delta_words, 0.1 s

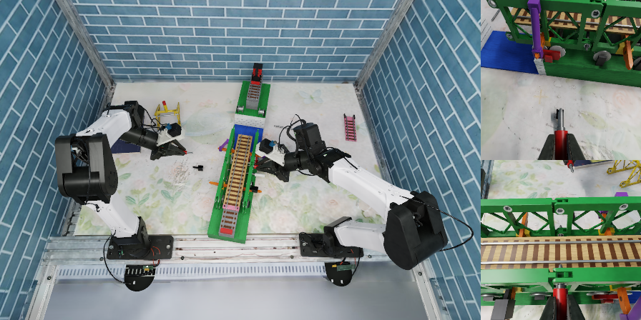R 82 735 392, -81 56 14, 18 2 98, 11. L -180 754 459, 80 60 0, -1 2 -100, 11. Camera 890, 2 87 49, 100 -2 0

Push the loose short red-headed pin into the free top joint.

R right 0 tipaway 0 close 11 L right 37 up 19 near 15 cw 3 tipright 2 close 11
